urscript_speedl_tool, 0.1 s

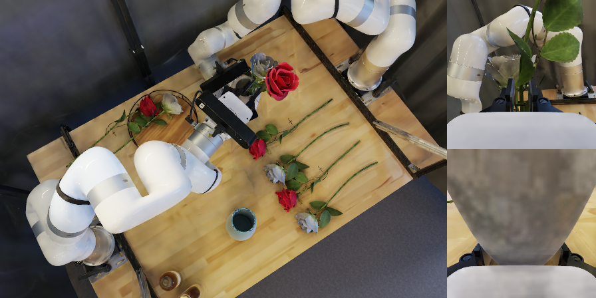R 68 1235 471, 54 27 -80, -83 0 -56, 76. L 86 946 448, 65 -4 75, 74 26 -62, 18. Camera 1258, 0 96 28, 100 0 0

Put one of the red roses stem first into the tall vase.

speedl(in_tool([0.000, 0.000, 0.000, 0.00, 0.00, 0.00]), a=5) # right
rq_move(65) # right
speedl(in_tool([-0.026, 0.007, -0.001, 0.00, 0.00, 0.00]), a=5) # left
rq_move(255) # left
